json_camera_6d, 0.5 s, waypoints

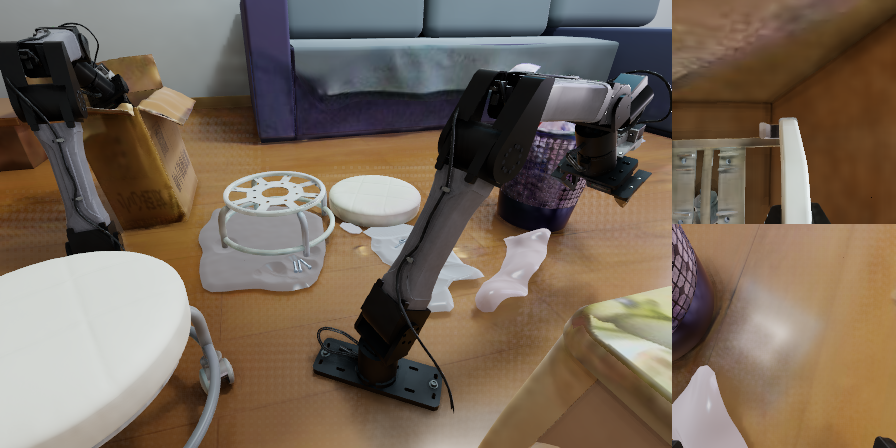R 532 -65 700, 53 51 67, 51 44 -74, 92. L -575 -316 972, 22 28 94, 84 -53 -4, 12. Camera 488, 0 -86 -50
{"right": {"position": [0.532, -0.065, 0.700], "rotation": [0.673, -0.739, 0.031, 0.512, 0.436, -0.740], "gripper": 0.092}, "left": {"position": [-0.575, -0.316, 0.972], "rotation": [-0.489, -0.798, 0.352, 0.845, -0.534, -0.037], "gripper": 0.012}}

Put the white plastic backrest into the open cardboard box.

{"right": {"position": [0.533, -0.065, 0.700], "rotation": [0.673, -0.739, 0.032, 0.513, 0.436, -0.740], "gripper": 0.092}, "left": {"position": [-0.573, -0.315, 0.995], "rotation": [-0.469, -0.819, 0.332, 0.852, -0.518, -0.073], "gripper": 0.000}}
